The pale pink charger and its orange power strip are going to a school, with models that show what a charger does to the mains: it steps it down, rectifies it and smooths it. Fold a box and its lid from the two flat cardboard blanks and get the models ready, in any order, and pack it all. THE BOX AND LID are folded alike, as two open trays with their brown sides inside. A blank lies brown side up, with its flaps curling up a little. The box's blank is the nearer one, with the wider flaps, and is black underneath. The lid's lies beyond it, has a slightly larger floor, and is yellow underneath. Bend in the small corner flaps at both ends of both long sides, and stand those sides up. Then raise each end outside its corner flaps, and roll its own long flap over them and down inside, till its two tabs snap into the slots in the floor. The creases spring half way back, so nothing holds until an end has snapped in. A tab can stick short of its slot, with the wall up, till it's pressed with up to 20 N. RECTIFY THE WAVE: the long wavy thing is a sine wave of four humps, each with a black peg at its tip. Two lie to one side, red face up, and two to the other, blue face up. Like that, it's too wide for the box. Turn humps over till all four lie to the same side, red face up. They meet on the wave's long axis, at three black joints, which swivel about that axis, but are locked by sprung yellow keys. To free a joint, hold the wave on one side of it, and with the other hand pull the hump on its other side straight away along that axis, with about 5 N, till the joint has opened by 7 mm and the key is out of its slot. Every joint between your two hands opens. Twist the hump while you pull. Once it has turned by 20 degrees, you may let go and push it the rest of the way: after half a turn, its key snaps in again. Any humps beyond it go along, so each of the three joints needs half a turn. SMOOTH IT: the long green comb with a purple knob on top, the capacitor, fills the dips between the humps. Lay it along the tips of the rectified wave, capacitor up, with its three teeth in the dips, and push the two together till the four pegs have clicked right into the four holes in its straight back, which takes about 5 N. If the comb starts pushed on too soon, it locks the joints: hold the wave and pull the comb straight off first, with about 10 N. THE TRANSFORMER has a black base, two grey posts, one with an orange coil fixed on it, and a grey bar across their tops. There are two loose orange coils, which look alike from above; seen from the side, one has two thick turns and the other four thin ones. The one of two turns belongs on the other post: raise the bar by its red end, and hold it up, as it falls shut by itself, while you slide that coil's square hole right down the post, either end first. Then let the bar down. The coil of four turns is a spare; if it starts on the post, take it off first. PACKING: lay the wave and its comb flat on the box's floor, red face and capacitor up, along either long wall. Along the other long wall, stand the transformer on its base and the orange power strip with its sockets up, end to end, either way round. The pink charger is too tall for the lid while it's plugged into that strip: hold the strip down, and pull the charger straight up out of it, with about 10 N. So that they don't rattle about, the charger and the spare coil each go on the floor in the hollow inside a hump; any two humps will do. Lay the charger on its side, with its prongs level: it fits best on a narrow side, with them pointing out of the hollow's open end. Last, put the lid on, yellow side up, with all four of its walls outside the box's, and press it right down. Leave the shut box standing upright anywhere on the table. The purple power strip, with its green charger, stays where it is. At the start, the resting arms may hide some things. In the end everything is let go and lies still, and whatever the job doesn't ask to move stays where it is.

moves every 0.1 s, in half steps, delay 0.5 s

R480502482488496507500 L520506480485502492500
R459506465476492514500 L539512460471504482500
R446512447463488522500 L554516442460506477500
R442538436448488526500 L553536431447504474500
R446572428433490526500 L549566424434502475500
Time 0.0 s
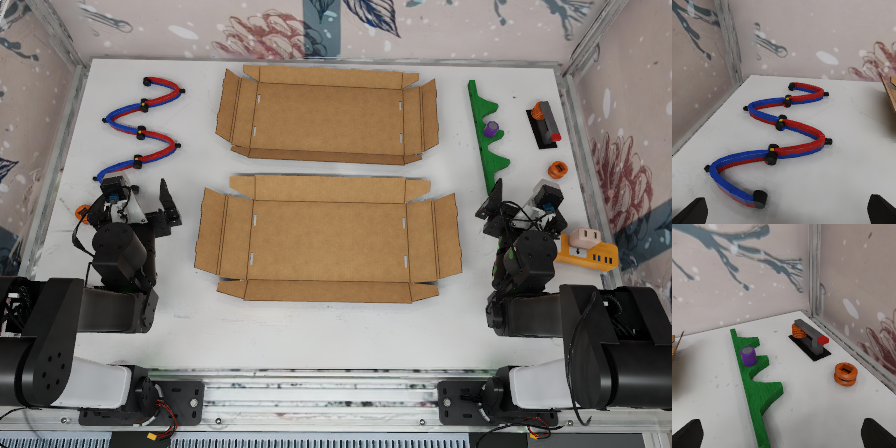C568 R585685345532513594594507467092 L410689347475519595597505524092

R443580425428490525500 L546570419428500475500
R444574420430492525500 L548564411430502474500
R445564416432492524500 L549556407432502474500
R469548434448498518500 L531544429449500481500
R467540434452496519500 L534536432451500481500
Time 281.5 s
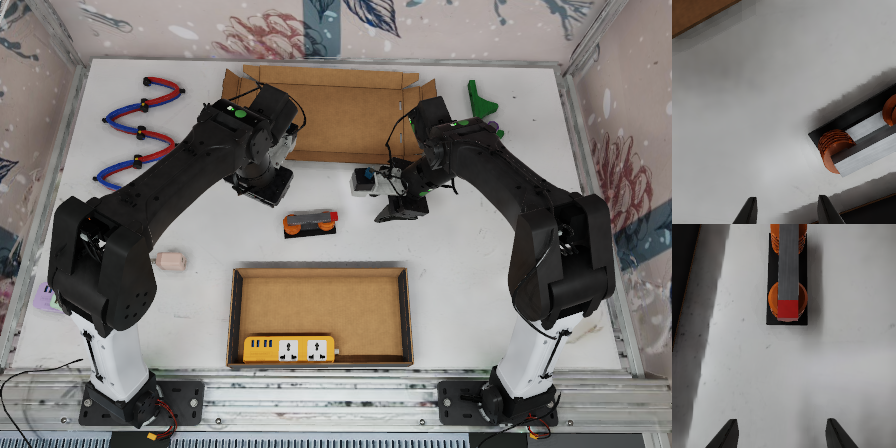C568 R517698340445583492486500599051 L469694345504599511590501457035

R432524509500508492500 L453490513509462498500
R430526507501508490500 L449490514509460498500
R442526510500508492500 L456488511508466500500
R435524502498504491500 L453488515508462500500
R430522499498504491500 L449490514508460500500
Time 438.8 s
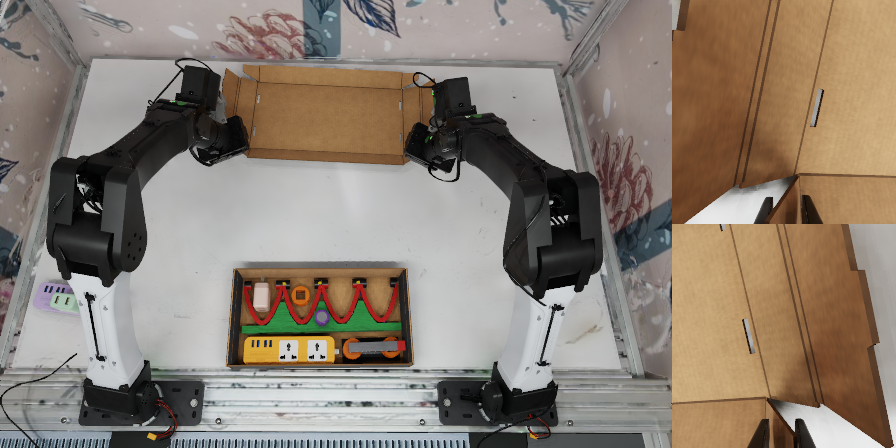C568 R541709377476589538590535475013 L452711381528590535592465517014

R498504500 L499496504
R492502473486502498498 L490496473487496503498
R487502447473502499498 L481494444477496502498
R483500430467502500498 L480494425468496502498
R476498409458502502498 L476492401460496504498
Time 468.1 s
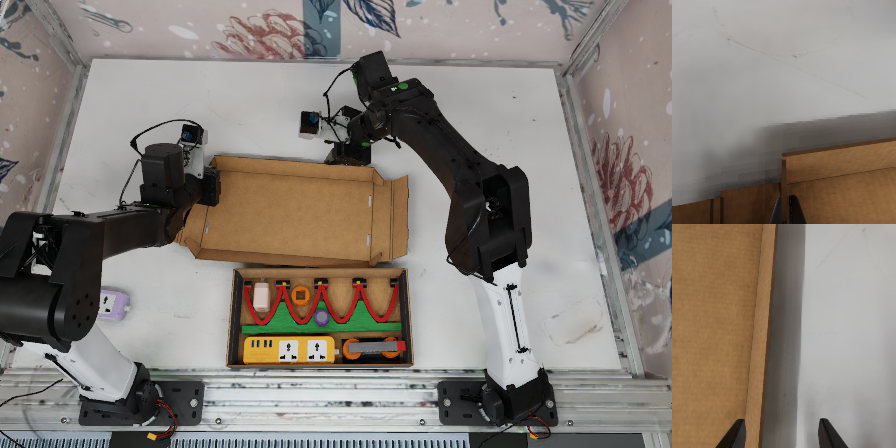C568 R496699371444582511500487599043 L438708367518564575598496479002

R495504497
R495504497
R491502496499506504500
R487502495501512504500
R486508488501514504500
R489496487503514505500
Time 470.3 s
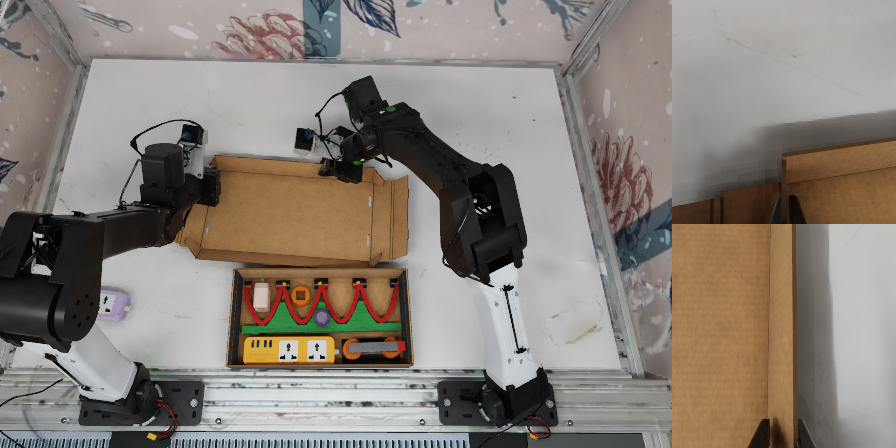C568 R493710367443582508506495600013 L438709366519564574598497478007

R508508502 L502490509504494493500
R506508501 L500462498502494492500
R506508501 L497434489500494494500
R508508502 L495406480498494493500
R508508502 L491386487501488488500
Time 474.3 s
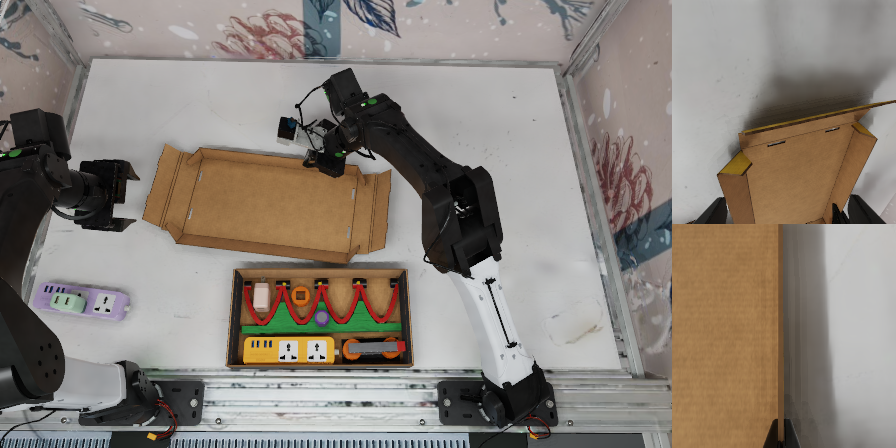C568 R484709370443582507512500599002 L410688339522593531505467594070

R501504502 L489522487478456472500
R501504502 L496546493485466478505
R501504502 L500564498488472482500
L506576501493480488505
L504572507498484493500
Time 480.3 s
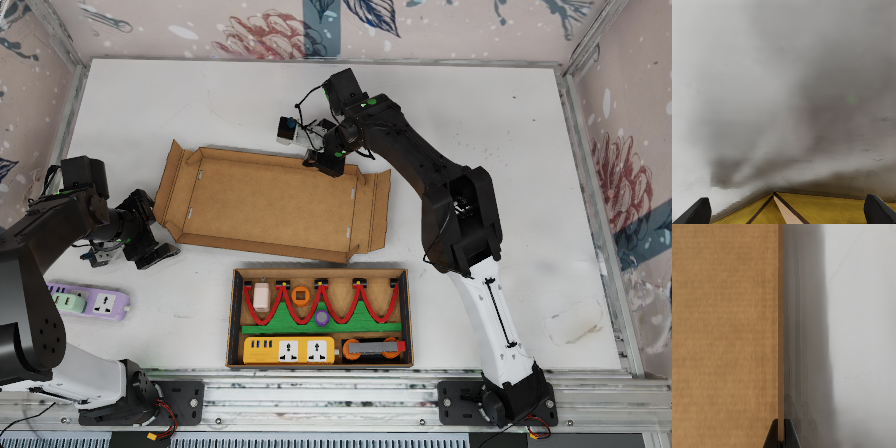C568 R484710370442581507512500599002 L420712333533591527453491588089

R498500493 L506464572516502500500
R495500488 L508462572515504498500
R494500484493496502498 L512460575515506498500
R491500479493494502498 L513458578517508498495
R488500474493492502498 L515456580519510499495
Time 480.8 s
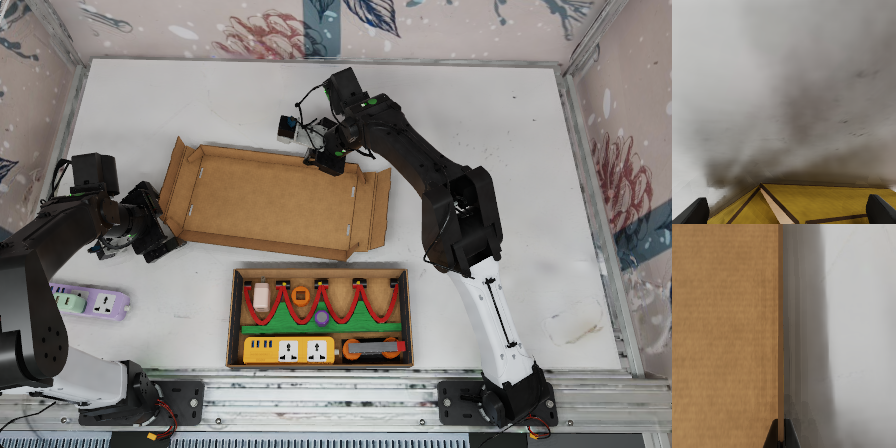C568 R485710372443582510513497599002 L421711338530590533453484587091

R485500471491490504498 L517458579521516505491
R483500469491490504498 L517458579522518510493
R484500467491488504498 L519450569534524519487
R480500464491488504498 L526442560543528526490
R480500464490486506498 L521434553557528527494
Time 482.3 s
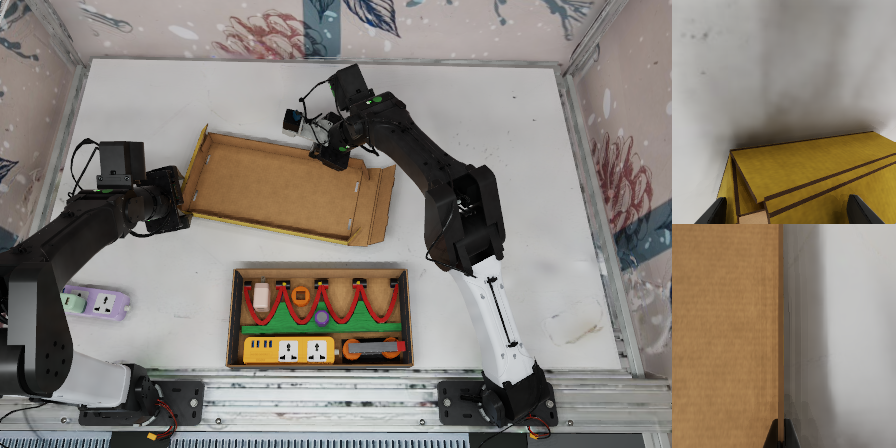C568 R487710376445582515518494598002 L428705348519585549482454587067

R480500464491488504498 L498512467466504512500
R480500464491488504498 L494514457469508509500
R480500464491488504498 L495516449472512505500
R482500466491490504498 L491518446474526506504
R483500469491490504498 L488520443474536506500
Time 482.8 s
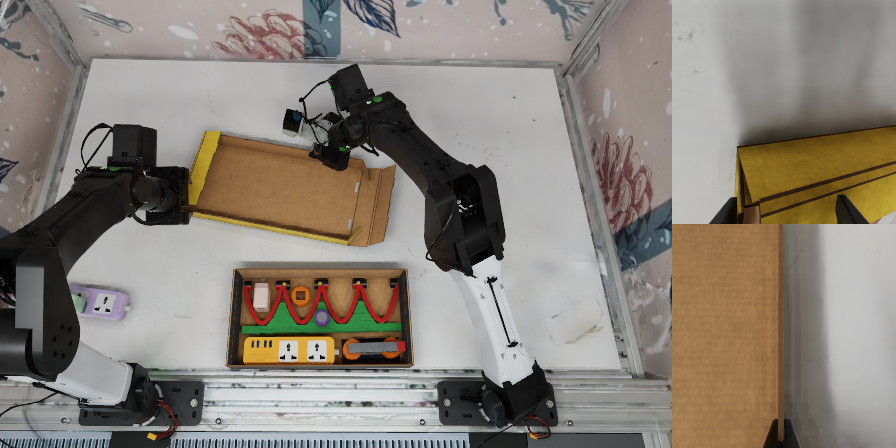C568 R487710376445582515518494598002 L429705348515592535499465594055

R483500471491492504498 L482520440475548508509
R482500473491492504498 L482520442475554508507
R484500473491494504498 L479522447479558511508
R484500475491494504498 L478522451480558513500
R485500478493494504498 L474522456481558516500
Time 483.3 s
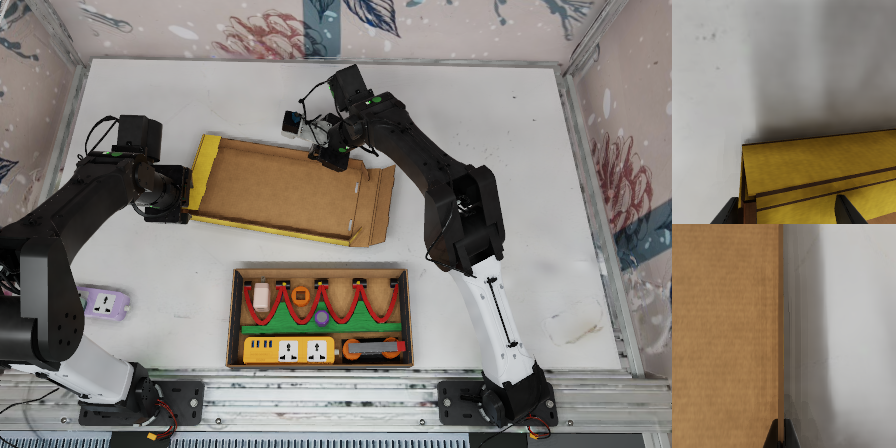C568 R487710375445582514516495599002 L429705345514596526506473596056

R485500478493496504498 L473520460485558519500
R485500478493496504498 L474520466487558519500
R485500478493496504498 L474518473491558520500
R487500480493496504498 L475518477493558521500
R487500480493496504498 L474518481495556521500
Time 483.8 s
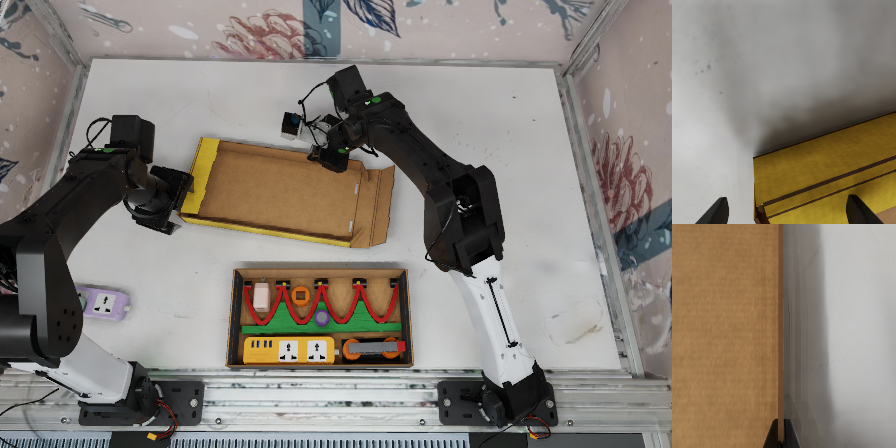C568 R487710374445582512515495599002 L427706342515597520536476590068

R487500480493496504498 L476518481497556520500
R487500480493496504498 L478518480500556516500
R487500480493496504498 L484516483503558513495
R487500480493496504498 L487512486506558510495
R487500480493496504498 L491512487508558508491
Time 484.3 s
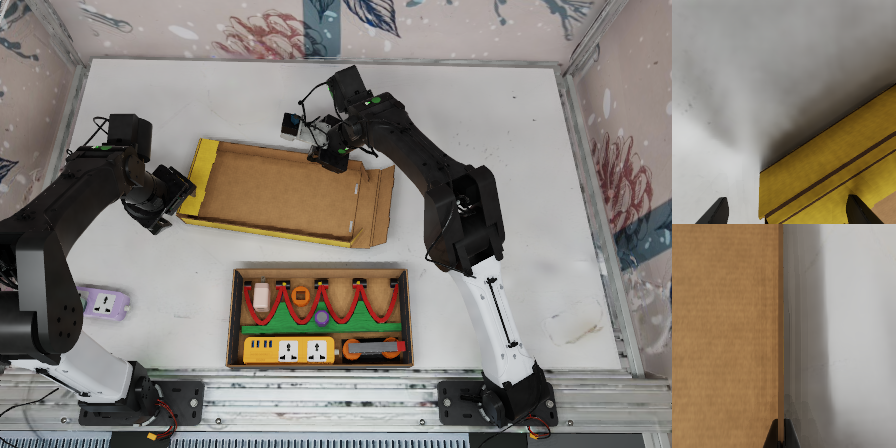C568 R487710373444582512514495599002 L425706343513597519567478571068

R487500480493496504498 L493512486511556507493
R486500482493498504498 L493512486511556505489
R488500482493498504498 L495512486512556503492
R488500482493498504498 L495516486512556503489
R487500484493498502498 L495518486512556503493
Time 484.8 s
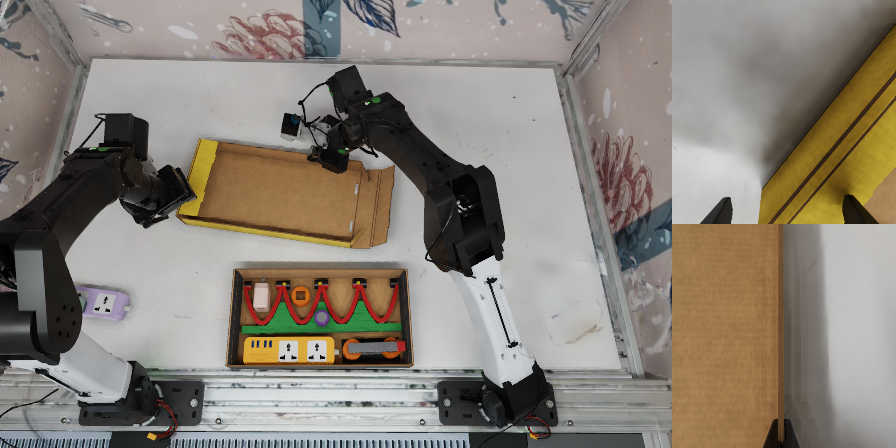C568 R487710373444582512514495599002 L425706345515596523585476547062

R489500485493498502498 L497522489512554503489
R489500485493498502498 L496524491512552503492
R491500487495498503498 L502516492514538495486
R494500492 L504502499519524488489
L501496502515512491494
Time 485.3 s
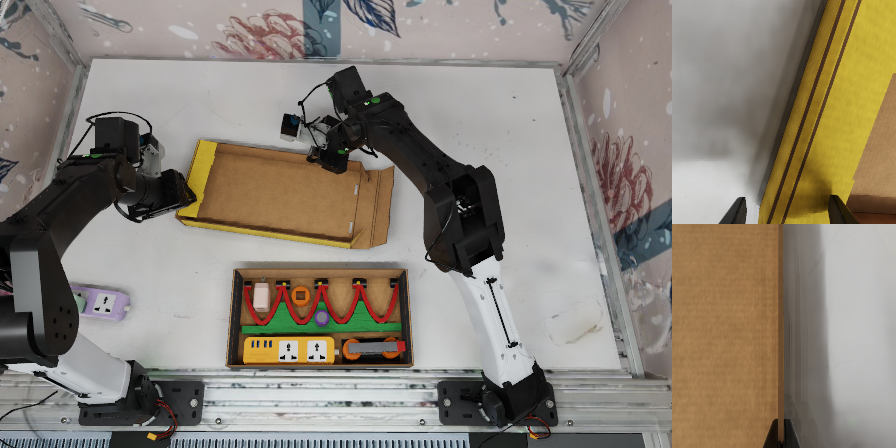C568 R486710373444582511514496599002 L426705347525592529594470515046

L501492504509506498500
L500494502506504501500
L498496500503504503500
L494496499
L494496499
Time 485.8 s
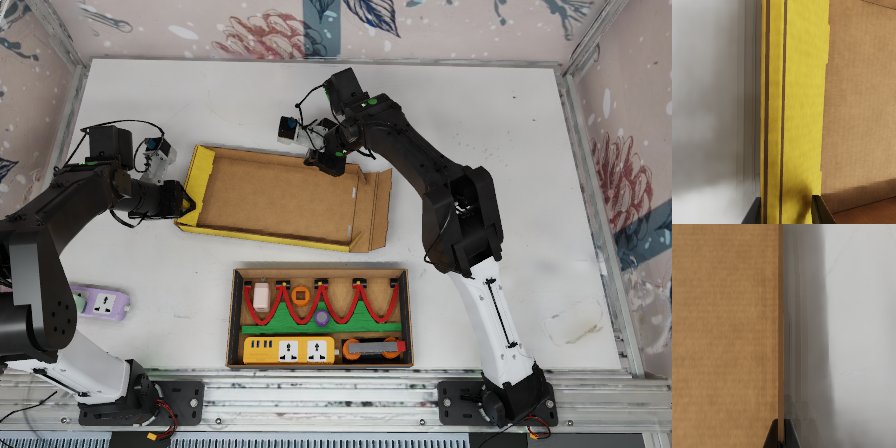C568 R485710371444582509512498599002 L428708345536589528593465491027

L494496499
L496496501
L496496501
L494496500
L494496500
L496496501
L496496501
L496496501
L494496500
L494496500
L496496499
R498500501498502501540 L496496499
R498500500498502501540 L496496499
R498494510501502502539 L494496499
R503478536511506507515 L494496500
R508470550517508506508 L496496501
R509472554517510506500 L496496501
R509472554519510507500 L496496501
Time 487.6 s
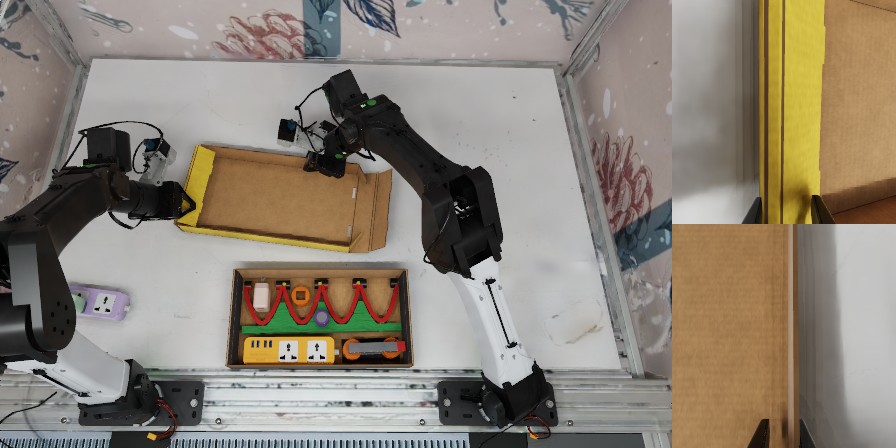C568 R485711368444583504511502599028 L428708345537588529593464490027

R509472554517510506500 L496496501
R518424550515510504500 L496496501
R530376545514510503500 L496496501
R535334548515514506500 L496496501
R528354553520514509500 L494496500
R533344550520516511500 L494496500
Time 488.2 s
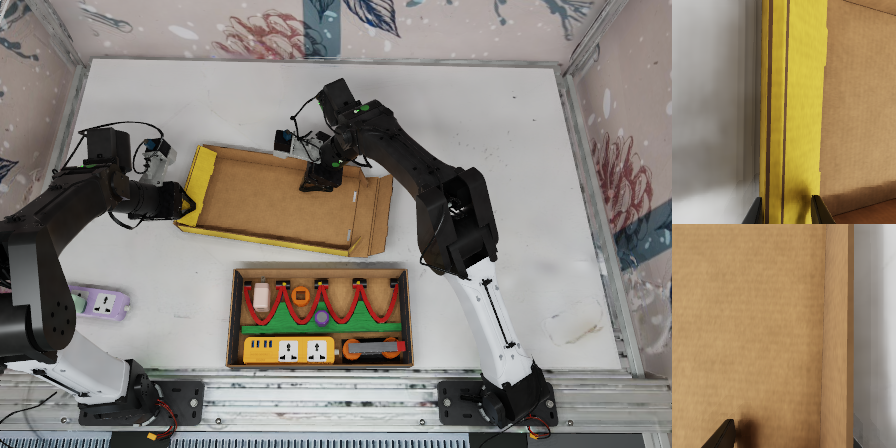C568 R483713364445583499508507599055 L428708345537588529593464489027

R545360549517530513500 L496496501
R537372557521530514500 L496496501
R543384558522538518500 L496496501
R550400554520548520500 L496496501
R562414547516558519500 L496496501
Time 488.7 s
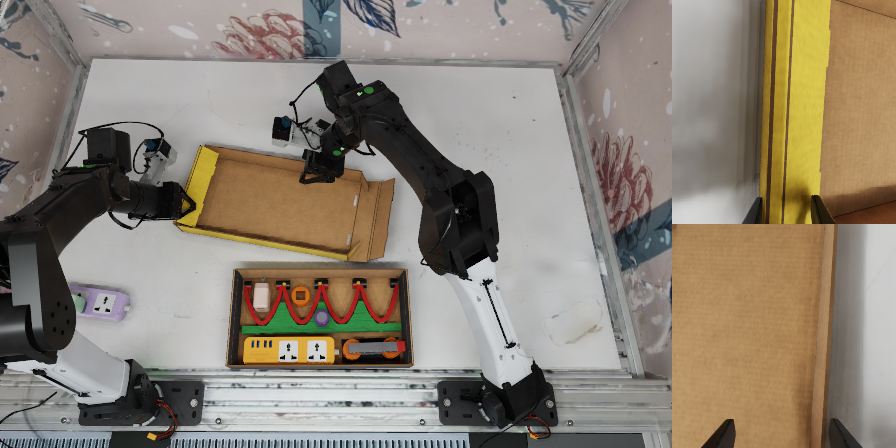C568 R484702362446584496508510599055 L428708345537588529593464489027

R569410553515564520494 L496496501
R567406563519566521494 L498496501
R568410563522568520495 L498496501
R569416559520568518500 L498496501
R570418557518568517500 L498496501
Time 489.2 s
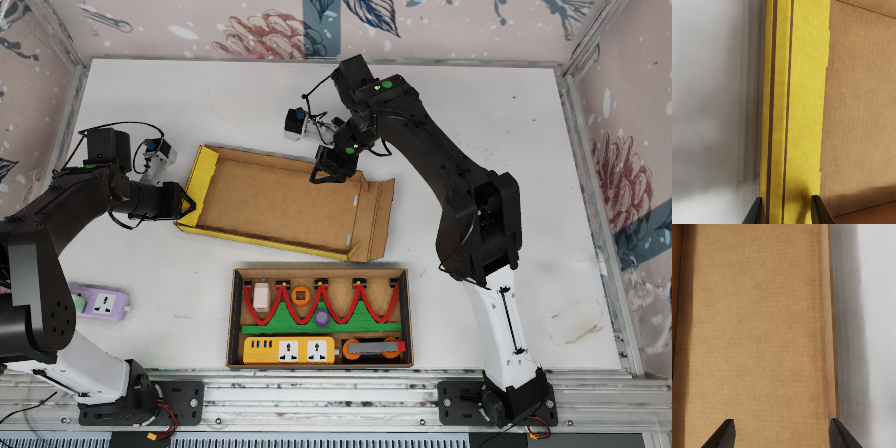C568 R491696358446584496520518596055 L428708345537588529593464488027

R569418559519568515500 L500496502
R574420558519568515495 L500496502
R574422556519570513495 L500496502
R577422555517570513495 L500496502
R577424555517570513500 L499496504
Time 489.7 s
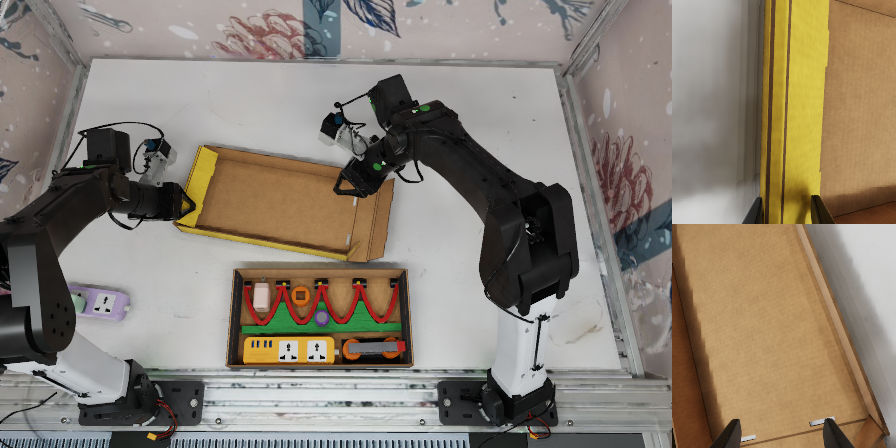C568 R504695351445583503548529582048 L428708345537588529593465488027

R579426555517568513500 L499496504
R580430551518568511500 L500496502
R580430550516568510500 L500498502
R581430548516568508500 L501496502
R583432548516568508494 L501498502
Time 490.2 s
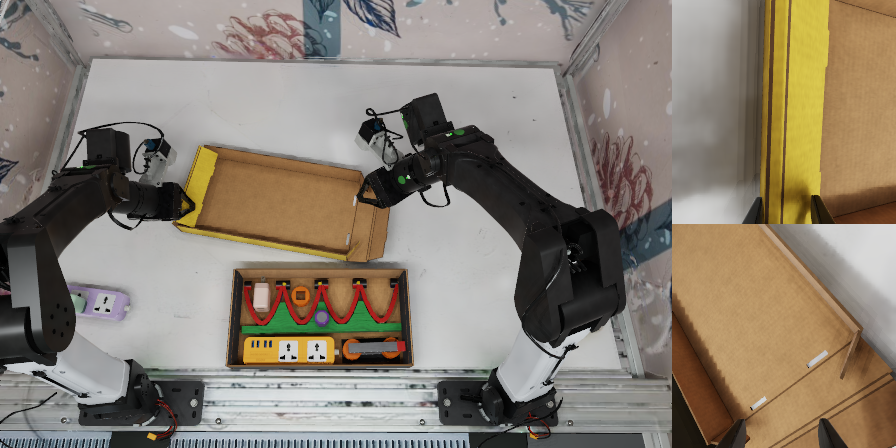C568 R515694345446583512571538559042 L428708345536588529593466488027

R584436544515570508494
R584438544515568506494
R584438544517566506500
R573448552521560505500
R564460558526554505500
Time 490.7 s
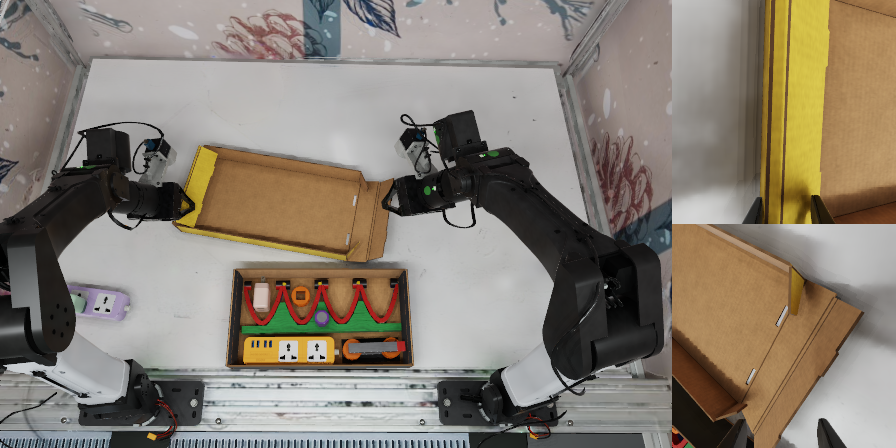C568 R527693340449584519585545529040 L428708345536588530593466488027

R541486566531540502500
R522506574533532500500
R518492581535524499500
R513494586537522499500
R509492585537518499500
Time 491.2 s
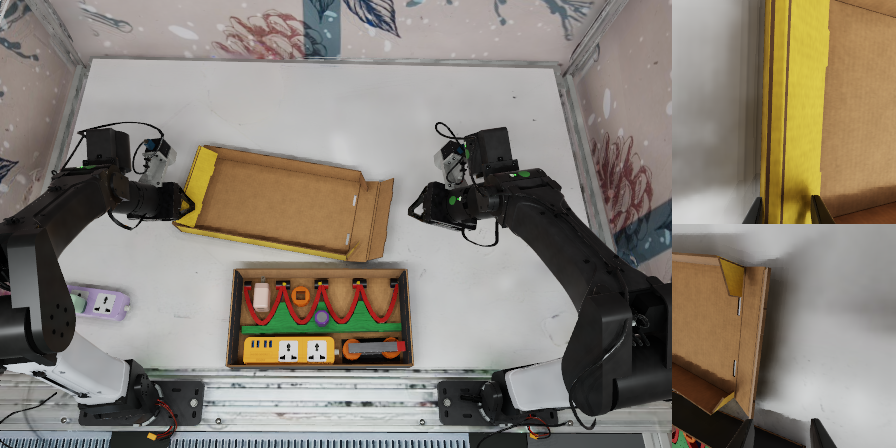C568 R538693335454585524588548498033 L428708345536588530593466488027

R507496578535518499500
R511482579535516499500
R512474582535516499500
R512470582535516499500
R511474577533516498500
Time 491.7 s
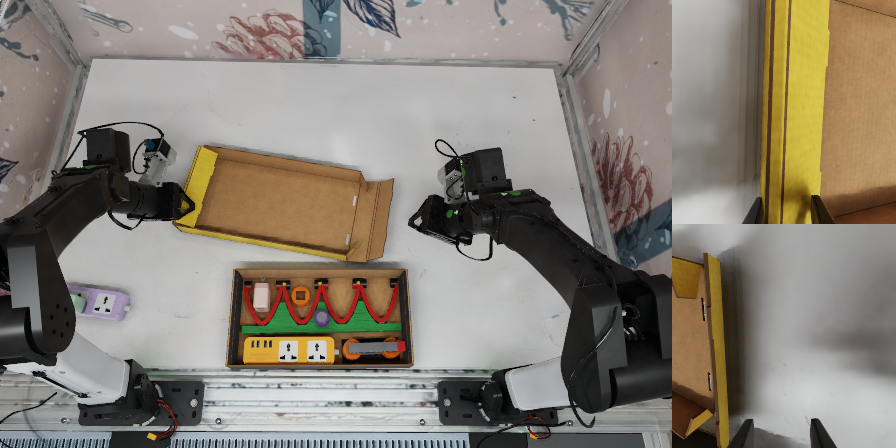C568 R539703333456586526587548489033 L428708345536588530593466488027

R512476573531516500500
R514474574529516499500
R516472576531516500500
R514470574531516500500
R513476569529516499500
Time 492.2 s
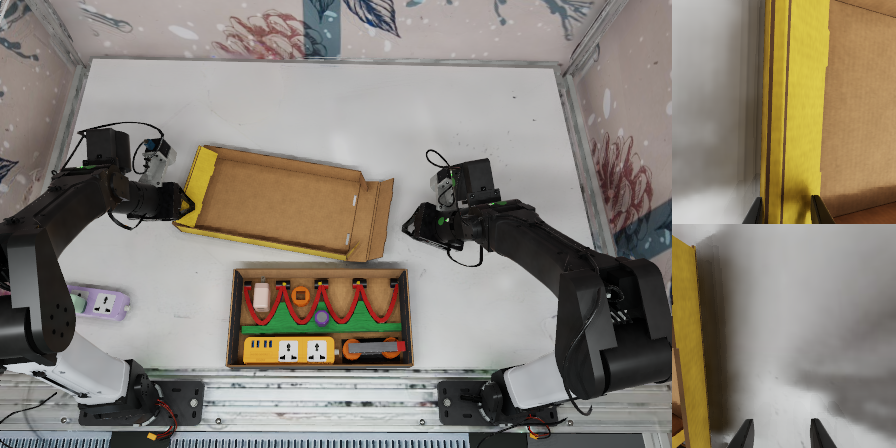C568 R537710333456586527587548490033 L428708345536588530593466488027

R514476566525516498500
R517476562523516498500
R520478559522516495500
R522478557522516495500
R522478557522516495500
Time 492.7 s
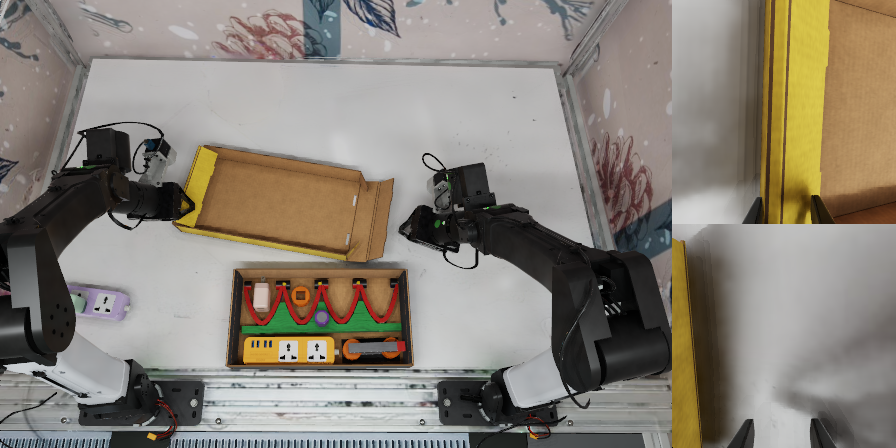C568 R536712334455585528587549491033 L428708345536588530593466488027

R522478557522516495500
R522478557522518495500
R522478557520518495500
R525478556520516495500
R525478556520516495500
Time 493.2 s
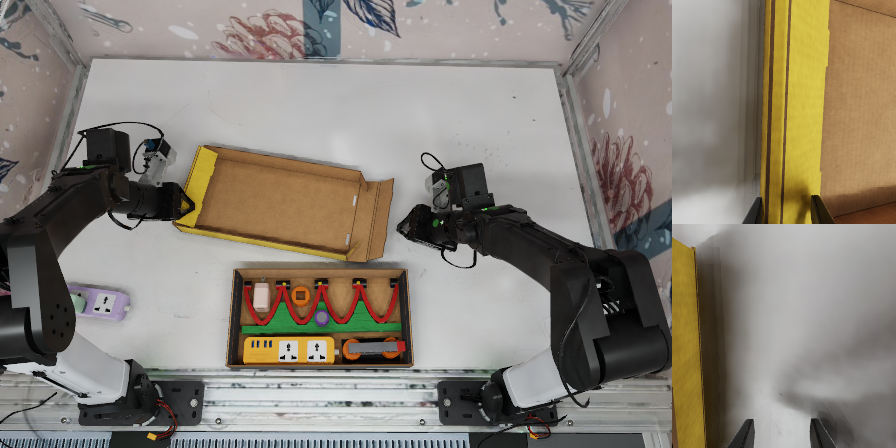C568 R535712335454584529586550492033 L428708345536588530593466488027

R525478556520516495500
R525478556520516495500
R525478556520516495500
R525478556520516495500
R500500500500500500500
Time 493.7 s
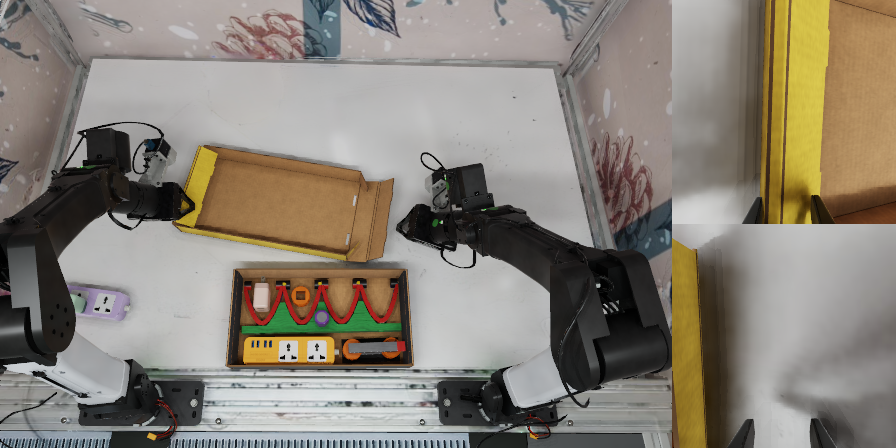C568 R535712335454584530586550492033 L428708345536588530593466488027

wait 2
R504498507
R514494524507508496500
R526482550518516494500
R531476564522520493500
R530478559520520493500
R527478556520518493500
R525478554520516495500
R524478552520514495500
R524478552520514495500
R524478552520514495500
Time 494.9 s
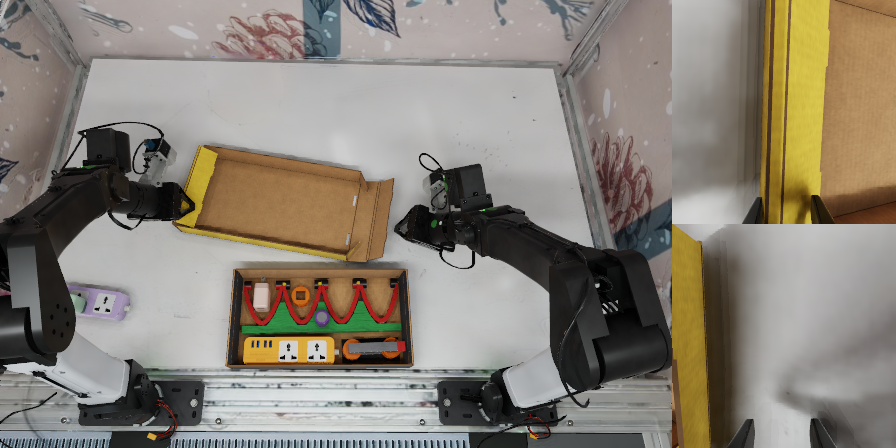C568 R534712334453583529586551492033 L428708345536588529593466488027

R522478551520514495500
R522478549518514494500
R522478549517514496500
R522478549517512496500
R522478549517512496500
R522478549517512496500
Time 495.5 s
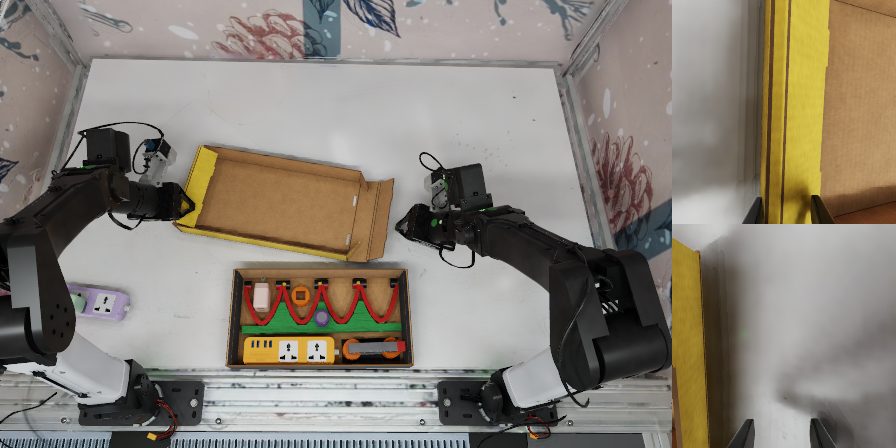C568 R534712335454584530586550491033 L428708345536588529593466488027

R522478549517514496500
R522478549517512496500
R518478544517512496500
R514478541515510498500
R513478538515508498500
R513478538515508498500
R513478538515508498500
R513478538515508498500
R513478538515508498500
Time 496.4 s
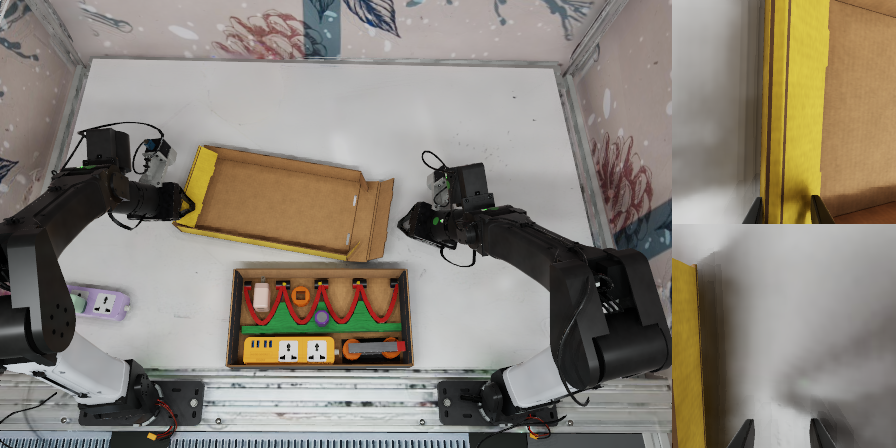C568 R535712336455583532586550490033 L428708345536588529593466488027

R513478538515508498500
R509478535515508500500
R503478528512504501500
R495480521510502502500
R492480516507500504500
R492480516507500504500
R490480514507500504500
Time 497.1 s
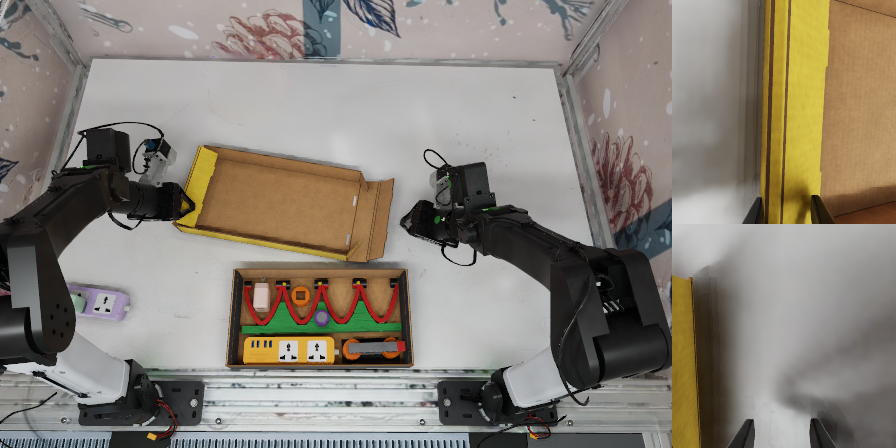C568 R537712338458584535587548489033 L428708345536588529593466488027

R490482514507498506500
R491482512507498506500
R491482512507498506500
R489482512505498505500
R489482512505498505500
